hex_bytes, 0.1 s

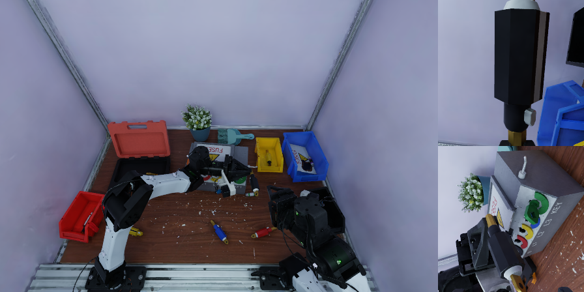R 161 616 303, -30 47 83, 14 88 -45, 62. L 102 652 422, 99 -3 -13, 1 99 -12, 10. Camera 877, -1 77 64, 100 1 0

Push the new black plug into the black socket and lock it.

8297D482382B82C8364667CD7DD8038027C77CDFFF
